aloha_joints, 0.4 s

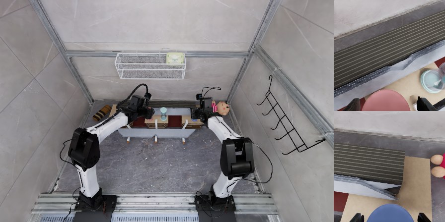R joints 7 99 73 -15 -1 -1, 486 -250 172, 75 9 -66, 12 -99 0, 58. L joints -27 111 90 -19 0 1, 492 58 175, 68 -35 -65, -46 -89 0, 58. Camera -125 -53 888, 65 -1 -76, 0 -100 0
[-0.471, 1.940, 1.567, -0.327, -0.003, 0.014, 0.65, 0.121, 1.726, 1.272, -0.253, -0.014, -0.009, 0.64]

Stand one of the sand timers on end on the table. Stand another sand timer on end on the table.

[-0.470, 1.942, 1.567, -0.339, -0.004, 0.017, 0.43, 0.121, 1.725, 1.270, -0.249, -0.014, -0.009, 0.43]
